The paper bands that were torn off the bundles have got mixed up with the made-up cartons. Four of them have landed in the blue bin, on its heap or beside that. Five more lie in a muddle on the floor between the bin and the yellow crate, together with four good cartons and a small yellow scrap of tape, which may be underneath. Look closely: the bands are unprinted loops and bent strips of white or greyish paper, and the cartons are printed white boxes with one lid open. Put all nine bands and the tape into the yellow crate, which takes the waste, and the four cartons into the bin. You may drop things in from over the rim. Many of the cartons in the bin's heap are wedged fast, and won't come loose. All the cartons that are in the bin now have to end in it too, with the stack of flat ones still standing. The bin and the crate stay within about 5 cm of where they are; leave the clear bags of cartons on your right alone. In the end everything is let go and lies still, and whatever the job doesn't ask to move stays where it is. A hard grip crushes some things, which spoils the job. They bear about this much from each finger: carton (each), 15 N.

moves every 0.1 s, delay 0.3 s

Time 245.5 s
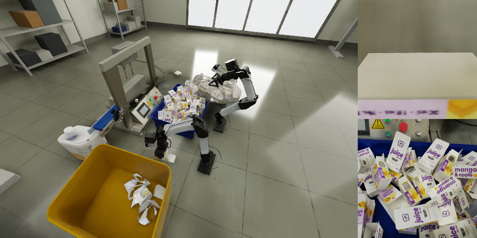C545 R567648507425553539541493591094 L472731393496600501526500597066

L520440533504504511500
L520441533505504511500
L521441533505505511500
L521441532506505511500
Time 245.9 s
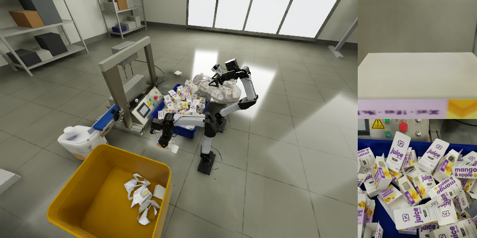C545 R567648507425553539541493591094 L479711405484599504535502594066

L521441532507505511500
L521441531508505510500
L516460519506503507500
L511477507504500504500
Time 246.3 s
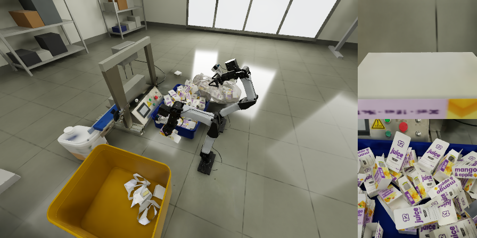C545 R567648507425553539541493591094 L485694417474596511543501590066

L506493499
L503495499
L501494500
L500494500
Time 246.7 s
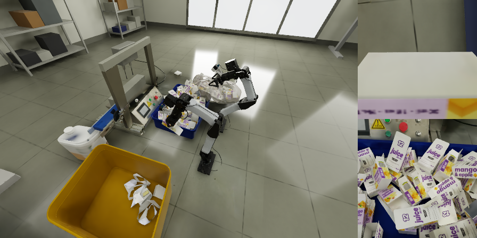C545 R567648507425553539541493591094 L489682424469593517548500587066

L500494500
L500494500
L499495501
L498497501
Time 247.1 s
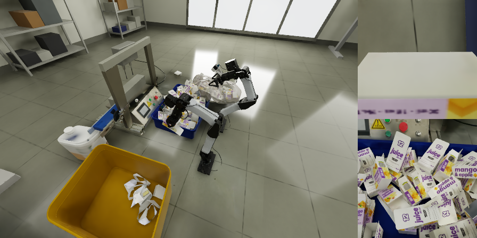C545 R567648507425553539541493591094 L490683424470594517547499588066

L498498501
L498498501
L497498501
L498499501
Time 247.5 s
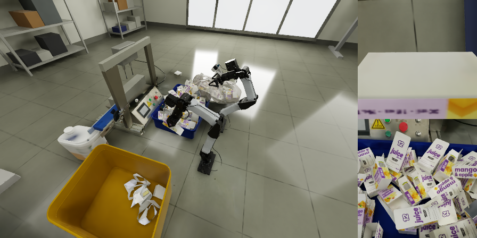C545 R567648507425553539541493591094 L491682424469593517547499588066

L498499501
hold
hold
hold
L498501506499503499500
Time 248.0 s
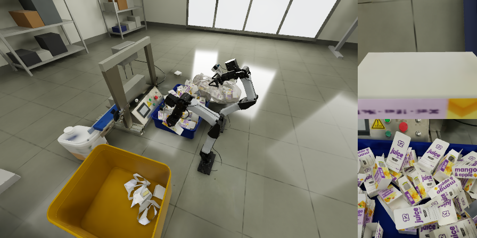C545 R567648507425553539541493591094 L490681424468593518547499588066

L492503522499509500500
L486508547497518500500
L484517576495528499500
L486526601494536500500
L497534620494542502500
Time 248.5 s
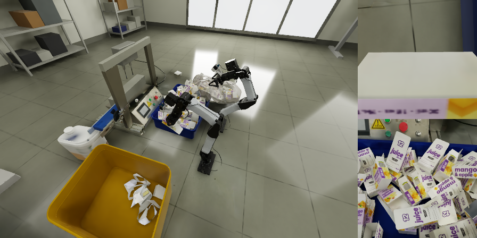C545 R567648507425553539541493591094 L489680427467592520550499587066

L515542631494545503500
L535549635495547504500
L552554629496546505500
L564557614496543505500
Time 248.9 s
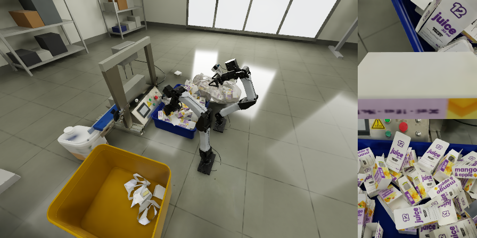C545 R567648507425553539541493591094 L488688461477594526579503561066

L567554594497538505500
L558547570497531505500
L539534543498521504500
L516519520499511502500
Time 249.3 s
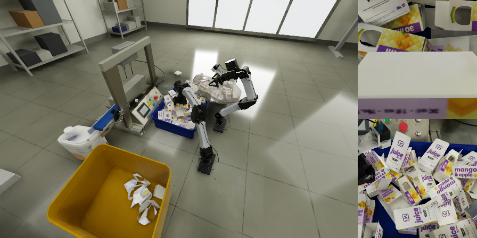C545 R567648507425553539541493591094 L508705503488594532598507516066

L500510506499504501500
L495507502
L496508501
L497509500
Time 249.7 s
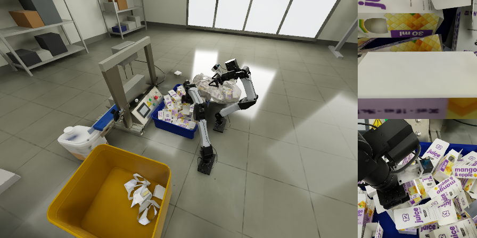C545 R567648507425553539541493591094 L523714517493594533599510494066

L497510500497501501500
L497510499
L498509499
L499506498
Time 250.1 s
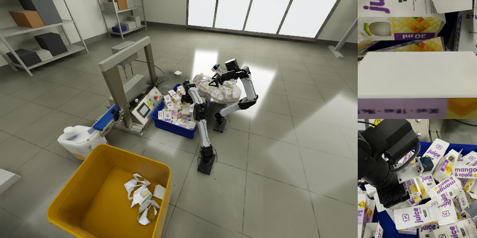C545 R567648507425553539541493591094 L523713517492594534599511493066

L499503498
L500501498
L500500498
L500500498
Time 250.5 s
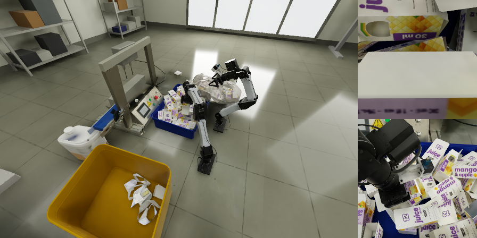C545 R567648507425553539541493591094 L522715518492594533599511492066

hold
hold
hold
hold
hold
